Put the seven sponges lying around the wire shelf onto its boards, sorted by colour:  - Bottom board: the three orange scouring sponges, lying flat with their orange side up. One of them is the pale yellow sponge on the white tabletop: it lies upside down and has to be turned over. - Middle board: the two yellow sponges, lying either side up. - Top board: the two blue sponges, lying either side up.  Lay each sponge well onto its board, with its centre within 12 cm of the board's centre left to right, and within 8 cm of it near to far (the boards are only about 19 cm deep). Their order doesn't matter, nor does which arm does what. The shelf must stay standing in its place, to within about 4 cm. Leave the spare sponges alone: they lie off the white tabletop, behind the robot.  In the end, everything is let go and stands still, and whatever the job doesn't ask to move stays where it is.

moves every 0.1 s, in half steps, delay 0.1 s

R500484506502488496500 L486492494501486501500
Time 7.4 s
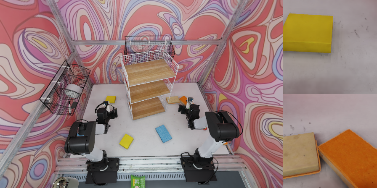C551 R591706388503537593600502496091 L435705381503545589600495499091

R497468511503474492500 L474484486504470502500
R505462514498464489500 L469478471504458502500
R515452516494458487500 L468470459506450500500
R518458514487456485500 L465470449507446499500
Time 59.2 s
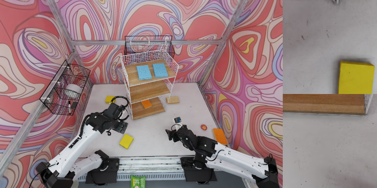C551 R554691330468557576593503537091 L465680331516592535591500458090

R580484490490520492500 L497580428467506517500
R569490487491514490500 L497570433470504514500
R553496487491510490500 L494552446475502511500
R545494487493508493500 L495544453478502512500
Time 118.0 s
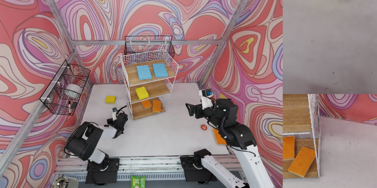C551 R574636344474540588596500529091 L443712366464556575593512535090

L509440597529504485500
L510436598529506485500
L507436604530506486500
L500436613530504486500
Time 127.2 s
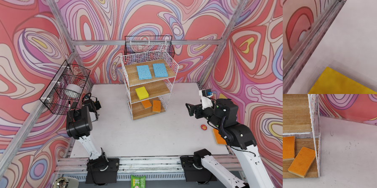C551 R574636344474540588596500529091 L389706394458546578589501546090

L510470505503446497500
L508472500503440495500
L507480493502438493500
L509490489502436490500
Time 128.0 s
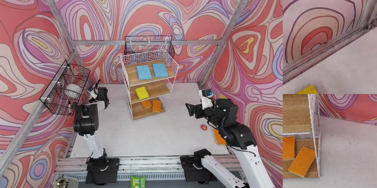C551 R574636344474540588596500529091 L396694401429543556558490581090

L527552443488442489500
L527550438488444492500
L527550428485448495500
L525548426482452498500
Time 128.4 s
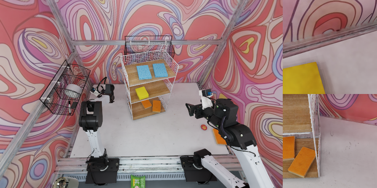C551 R574636344474540588596500529091 L402697399422550538536485592090

L515542430480464502500
L509536430477470504500
L506532432476474506500
L509528441475478509500
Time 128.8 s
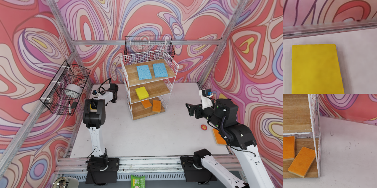C551 R574636344474540588596500529091 L405700393420555524519485597090

L510524445477482510500
L507524445474486510500
L506520446472488511500
L503518449471490513500
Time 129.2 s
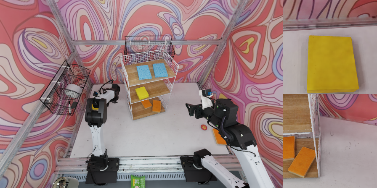C551 R574636344474540588596500529091 L407701389419557516511488599090

L505516452471492513500
L502516458474496513500
L501514462477498513500
L498514467479498513500
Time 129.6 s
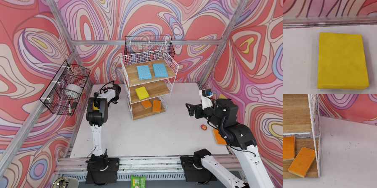C551 R574636344474540588596500529091 L408702387419557511508491599090

L497514470479500513500
L499512472479500513500
L497512473479500513500
L497512476482500510500
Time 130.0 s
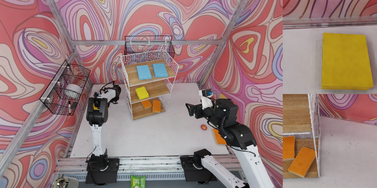C551 R574636344474540588596500529091 L408702386418556509507494600090

L497508481487500509500
L498500489493500504500
L499500493
L500502494
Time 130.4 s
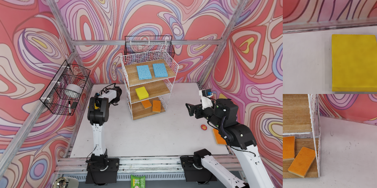C551 R574636344474540588596500529091 L408702383416553506507500600090

hold
hold
hold
hold
hold
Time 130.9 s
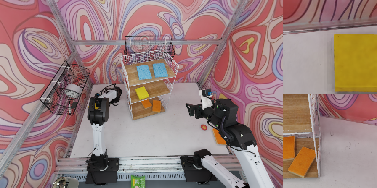C551 R574636344474540588596500529091 L408703383416553506507501600090

hold
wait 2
L500500527504500502500
L499500552507502505500
L490516573511502509500
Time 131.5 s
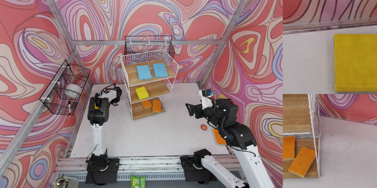C551 R574636344474540588596500529091 L408703384416553506507500600090

L482532578512502513500
L469544555508500517500
L461548535505500520500
L452540519503498519500
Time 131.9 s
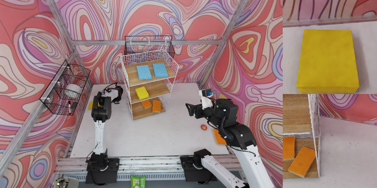C551 R574636344474540588596500529091 L407709393413549509509497600090

L450534510503498519500
L452530506501498516500
L454528506499500514500
L457524506499500511500
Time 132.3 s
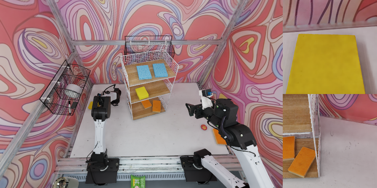C551 R574636344474540588596500529091 L401715394410543509508498600090

L460522506499500511500
L463518506500500508500
L464518505498500507500
L469516504498500507500
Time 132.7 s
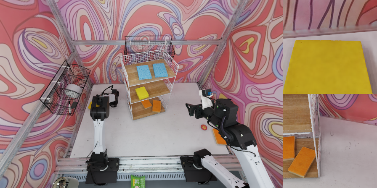C551 R574636344474540588596500529091 L397718394409540509509499600090

L469514504
L473514500497498505500
L473514497
L479510497
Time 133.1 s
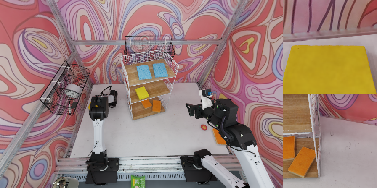C551 R574636344474540588596500529091 L394719394408539509509500600090

L483508499
L487506501497498503460
L489506499497498503460
L489504499497498503460
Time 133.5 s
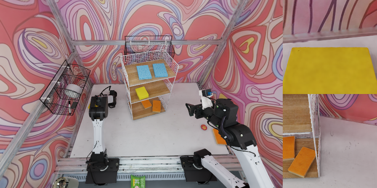C551 R574636344474540588596500529091 L393720393408539508509500600065

L489502499500498503460
L490502501500498503460
L491502502501498501460
L500476506503500500490
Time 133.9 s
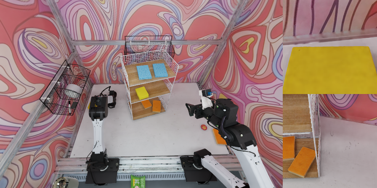C551 R574636344474540588596500529091 L391720393408538507508501600059

L508450509507500499490
L512430505504500499490
L517410501501500499490
L515416502
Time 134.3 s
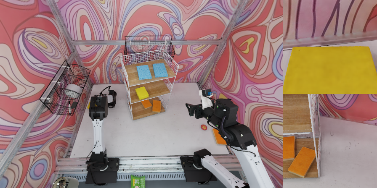C551 R574636344474540588596500529091 L391719393407538505508504600059

L513426502507500499490
L512442505510502499490
L514456504510502499490
L514456506510502499490
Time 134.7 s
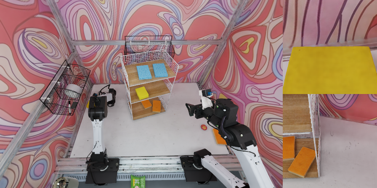C551 R574636344474540588596500529091 L391714392408538504507506600059

L512458505510502499490
L511462506510502499490
L507474505510500499490
L503494500
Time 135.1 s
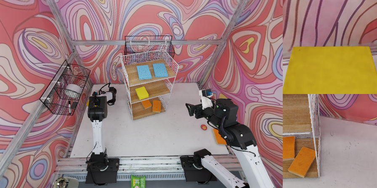C551 R574636344474540588596500529091 L393709393408538507508502600059

L500508497
L499512496
L500510497
L500510497
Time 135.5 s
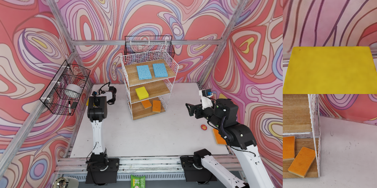C551 R574636344474540588596500529091 L393708393408538507508500600059

L500508500
L500508500
L500508500
L499508499
L500508500
R516500499500506500500 L513496488500506497490
R531498502500510500500 L527482479502512493490
R545498500500516500500 L540464461503518492490
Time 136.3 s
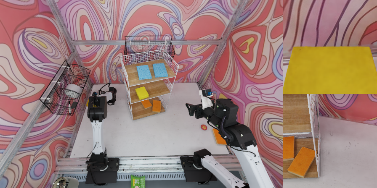C551 R575636344475540588596500527091 L393710391408538507508502600059

R548498497500518500500 L549434462508522490490
R544498495501516499500 L552422462512522489490
R530500495501510499500 L536442481510516491490
R526500496500508500500 L535456474505516490490
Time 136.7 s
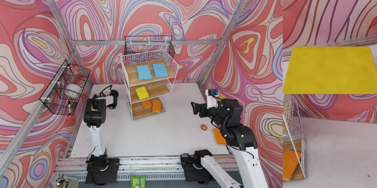C551 R583636345486540591599500516091 L400702382410540515517503598058

R526502496499508499500 L536466462502518490490
R531504496499510499500 L544462444499522490490
R523504496499508499500 L539458462503520492490
R519502497 L540452470510520491490
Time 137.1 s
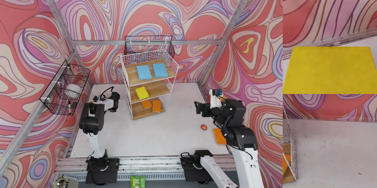C551 R588636345492539592600500509091 L405698374412543522526503597058

R516502497499504499500 L543456464509522489490
R519502497499506499500 L549456450509526489490
R510502496 L539462468509520489490
R510502496 L540462470510520491490
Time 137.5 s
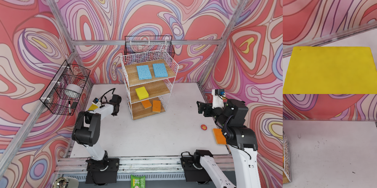C551 R591636344495539592600500505091 L412691367417545533536498593058

R510502496500502500500 L544468466509522492490
R509502498500504500500 L557466449509526492490
R504502496 L544468463509520492490
R506502497 L546468467506520492490
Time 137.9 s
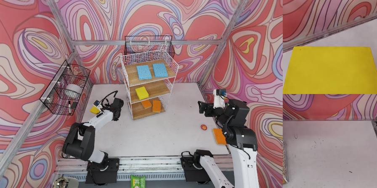C551 R593636344497539592600500503091 L419685361422545545546492588058

R506502497 L551476465505522493490
R509502498499502499500 L566476454505526493490
R504502499 L552480462505520493490
R503502497 L549480464503518495490
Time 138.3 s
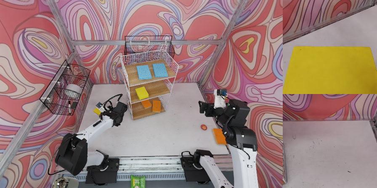C551 R594636344499539592600500502091 L428680356431544557558487581058

R503502497500500500500 L553482463502520496490
R503502497 L567476458503524497490
L550476466504518499490
L546470467504516502490
